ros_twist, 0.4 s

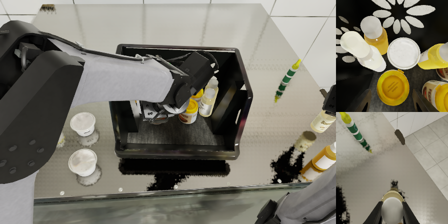R 275 -511 106, 52 -33 -79, -56 -83 -1, 27. L 352 -47 75, 62 11 -78, 17 -99 -1, 61. Camera -74 3 556, 63 -12 -76, -12 -99 5

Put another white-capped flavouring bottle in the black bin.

right_twist: {linear: {x: 0.033, y: 0.118, z: 0.126}, angular: {x: 0.00, y: -0.01, z: 0.24}}
right_gripper: {position: 0.000}
left_twist: {linear: {x: -0.094, y: 0.037, z: 0.105}, angular: {x: -0.03, y: -0.02, z: -0.07}}
left_gripper: {position: 0.060}
